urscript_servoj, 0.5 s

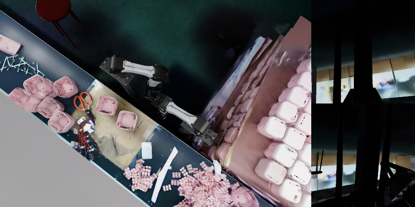R joints 123 206 89 21 59 -82, 20 -76 329, 75 42 -51, -47 88 3, 24. L joints -92 208 99 23 -49 105, 121 65 291, 76 -7 -65, 21 97 14, 23. Camera 155 103 1728, -13 -9 -99, -58 81 0
servoj([2.1435, 3.5956, 1.5580, 0.3681, 1.0302, -1.4241]) # right
rq_move(191) # right
servoj([-1.6076, 3.6309, 1.7243, 0.4062, -0.8598, 1.8393]) # left
rq_move(193) # left

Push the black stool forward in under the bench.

servoj([2.1521, 3.5958, 1.6224, 0.2815, 1.0267, -1.3726]) # right
rq_move(255) # right
servoj([-1.6219, 3.6507, 1.7451, 0.3734, -0.8395, 1.8118]) # left
rq_move(255) # left
